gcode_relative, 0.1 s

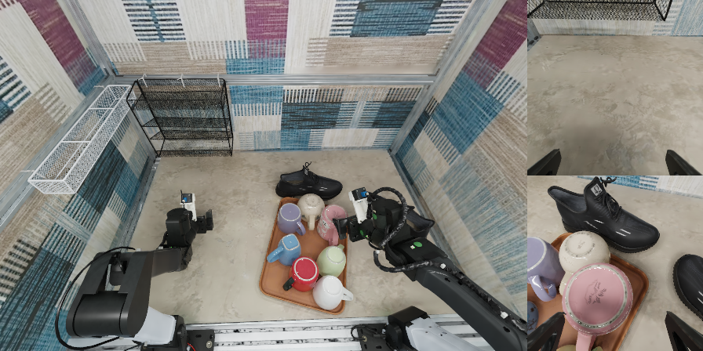R 306 -216 148, 74 20 -64, 26 -96 0, 92. L 391 299 63, 87 -1 -49, 0 -100 1, 92. Camera -46 55 799, 63 -1 -77, -3 -100 -1

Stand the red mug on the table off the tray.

T1 G91 G1 X-11.3 Y10.6 Z1.7 A-2.2 B3.2 C4.0 S92.4
